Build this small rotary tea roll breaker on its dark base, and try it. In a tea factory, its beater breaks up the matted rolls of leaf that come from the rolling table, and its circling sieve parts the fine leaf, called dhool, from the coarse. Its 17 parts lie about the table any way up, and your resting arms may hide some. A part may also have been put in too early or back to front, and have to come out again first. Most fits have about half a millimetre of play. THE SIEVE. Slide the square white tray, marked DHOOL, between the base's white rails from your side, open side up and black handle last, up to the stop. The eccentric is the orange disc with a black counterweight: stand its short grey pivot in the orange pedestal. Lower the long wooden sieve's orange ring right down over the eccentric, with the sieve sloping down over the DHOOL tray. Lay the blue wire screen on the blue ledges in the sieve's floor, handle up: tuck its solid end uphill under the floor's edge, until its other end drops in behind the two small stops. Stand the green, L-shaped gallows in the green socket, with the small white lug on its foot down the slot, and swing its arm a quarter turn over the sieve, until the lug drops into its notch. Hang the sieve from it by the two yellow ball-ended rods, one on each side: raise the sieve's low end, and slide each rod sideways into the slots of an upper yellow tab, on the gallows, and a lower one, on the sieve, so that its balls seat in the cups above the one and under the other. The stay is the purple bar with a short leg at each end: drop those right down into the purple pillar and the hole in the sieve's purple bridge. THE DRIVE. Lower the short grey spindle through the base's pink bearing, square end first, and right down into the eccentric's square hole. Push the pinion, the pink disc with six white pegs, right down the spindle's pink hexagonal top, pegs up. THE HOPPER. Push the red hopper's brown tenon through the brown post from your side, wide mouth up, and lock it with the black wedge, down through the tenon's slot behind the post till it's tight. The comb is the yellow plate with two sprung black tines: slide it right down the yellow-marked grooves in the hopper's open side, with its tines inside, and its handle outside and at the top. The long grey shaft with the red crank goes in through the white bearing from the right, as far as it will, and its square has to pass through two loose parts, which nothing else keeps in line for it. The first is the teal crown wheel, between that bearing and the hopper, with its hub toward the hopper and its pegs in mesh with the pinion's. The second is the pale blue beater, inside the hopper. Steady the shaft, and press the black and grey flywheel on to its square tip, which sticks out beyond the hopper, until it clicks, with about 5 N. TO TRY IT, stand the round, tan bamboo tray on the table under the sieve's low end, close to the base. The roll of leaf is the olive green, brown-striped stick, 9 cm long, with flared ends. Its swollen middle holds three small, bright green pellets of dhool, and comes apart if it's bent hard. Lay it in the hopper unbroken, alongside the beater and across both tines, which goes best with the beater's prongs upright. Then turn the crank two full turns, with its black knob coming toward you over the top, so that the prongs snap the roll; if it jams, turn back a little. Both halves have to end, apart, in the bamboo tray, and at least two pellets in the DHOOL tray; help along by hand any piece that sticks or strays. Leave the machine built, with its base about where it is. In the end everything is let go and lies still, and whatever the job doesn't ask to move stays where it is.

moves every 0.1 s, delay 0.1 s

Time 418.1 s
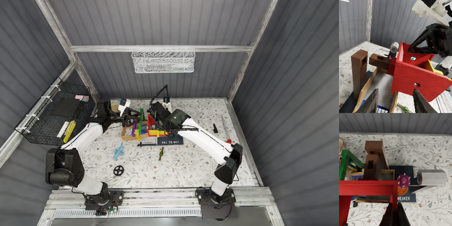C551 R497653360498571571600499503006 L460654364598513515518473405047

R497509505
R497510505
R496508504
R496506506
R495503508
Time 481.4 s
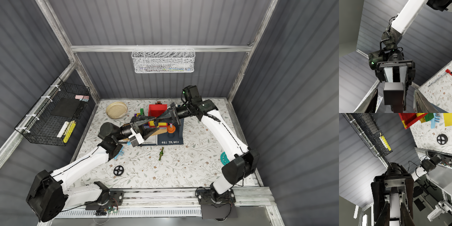C551 R486631342405528485532581451014 L486626334595475516530586458049

L505496505
L505496504
L505496504
L504497504
L502500503
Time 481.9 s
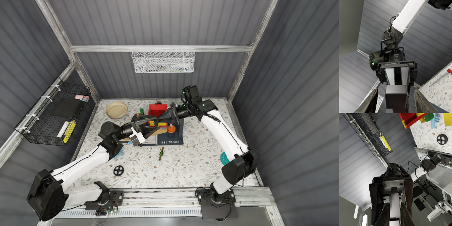C551 R486631342405528485532581451014 L487625335595474516530586459049

L501501502
hold
hold
L500499499500500500460
L500499499500500500460
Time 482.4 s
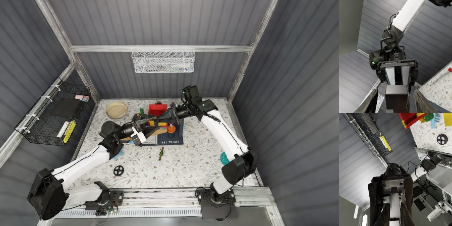C551 R486631342405528485532581451014 L487626336595475517530586459032

L500499499500500500468
L499498500500499499473
L499498500500499499473
L499499500500499499473
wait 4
R500500500500500500516
R500500500500500500516
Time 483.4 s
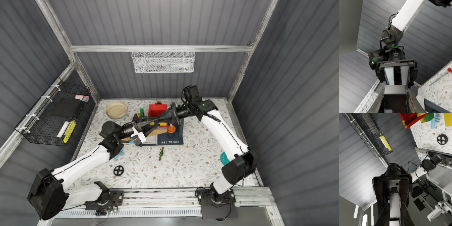C551 R486631342405528485532582451015 L487626336595475517530586459027

R500500500500500500513
L499500498
L500501497
L500502497
R508498501 L500502497
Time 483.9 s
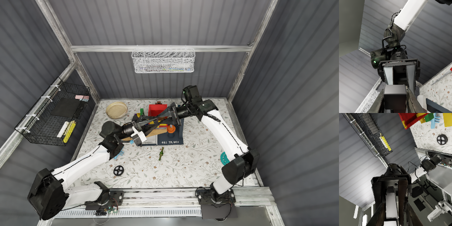C551 R486631342405528485532581451028 L487625336595474519532586460027

R515496503 L500502497
R515495502 L500502497
R515491501
R512491499501497502500
R511491499500497502500
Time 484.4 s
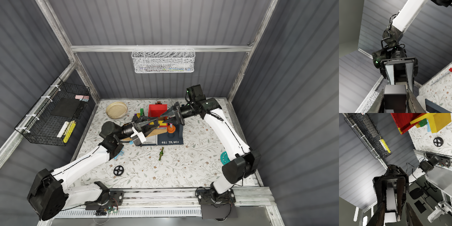C551 R491631343405530487532581451028 L487625335595474518531586460027

R509492500500497502500
R507493498500497503500
R507492498500497503500
R508492499500497503500
R508491500500498503500
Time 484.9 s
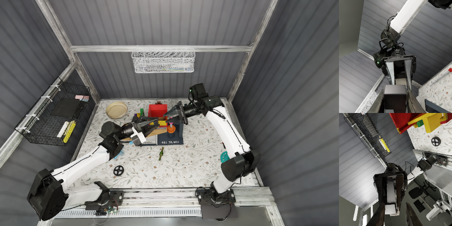C551 R495630343406530487533581451028 L487626335595474518531586459027

R506492499500498503500
R503493498500497503500
R501492498500497503500
R500492499500498503500
R500493499500498503500
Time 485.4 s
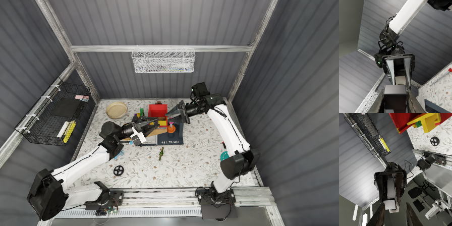C551 R496630343406531486533581451028 L487626335595474518531586459027

R500493500500498503500
R500493500500498504500
R500494500500499503500
R500497499
hold
